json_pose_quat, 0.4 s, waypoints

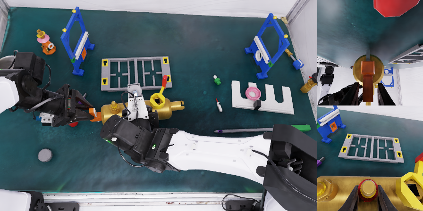R 283 51 114, 86 12 -50, 14 -99 0, 29. L 271 188 99, 8 -70 -71, 99 12 -1, 26. Camera -14 21 724, 44 -5 -90, -2 -100 5
{"right": {"position": [0.283, 0.051, 0.114], "rotation": [0.036, -0.864, -0.059, -0.499], "gripper": 0.029}, "left": {"position": [0.271, 0.188, 0.099], "rotation": [0.283, 0.610, 0.695, -0.255], "gripper": 0.026}}

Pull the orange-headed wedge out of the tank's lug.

{"right": {"rotation": [0.036, -0.864, -0.058, -0.498], "gripper": 0.000}, "left": {"position": [0.274, 0.186, 0.092], "rotation": [0.276, 0.610, 0.697, -0.255], "gripper": 0.027}}
